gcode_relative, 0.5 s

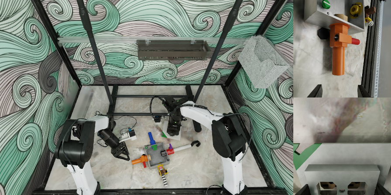R 350 -92 48, 1 1 -100, 97 -24 1, 76. L 192 166 57, -46 -64 -62, -68 -20 70, 45. Camera -52 74 844, 63 -1 -78, -1 -100 1

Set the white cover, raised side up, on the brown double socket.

T1 G91 G1 X6.1 Y3.5 Z-2.7 A1.5 B-0.8 C-0.3 S34.2
T2 G91 G1 X0.0 Y0.0 Z0.0 A0.0 B0.0 C0.0 S44.6
